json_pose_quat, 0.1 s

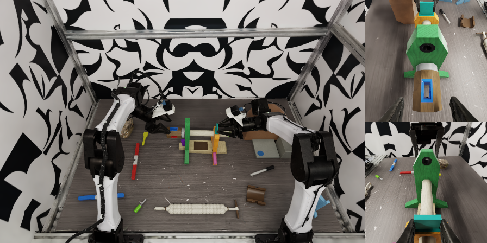R 411 -97 175, 4 96 -27, 100 -4 0, 31. L 420 123 183, -3 -77 -64, -100 4 0, 60. Camera -126 59 882, 63 0 -78, 0 -100 0
{"right": {"position": [0.411, -0.097, 0.175], "rotation": [0.417, -0.575, -0.551, -0.437], "gripper": 0.031}, "left": {"position": [0.420, 0.123, 0.183], "rotation": [0.303, 0.627, -0.654, 0.295], "gripper": 0.060}}

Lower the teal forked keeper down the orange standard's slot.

{"right": {"position": [0.411, -0.096, 0.172], "rotation": [0.414, -0.578, -0.553, -0.435], "gripper": 0.018}}
